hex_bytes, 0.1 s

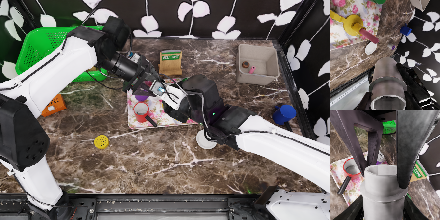R 20 536 324, -51 55 66, 48 -45 75, 49. L -18 509 333, 79 58 -17, 60 -73 33, 42. Camera 719, 1 89 45, 100 -1 0

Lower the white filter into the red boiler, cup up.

800800800800800800949800800800800800800ADA
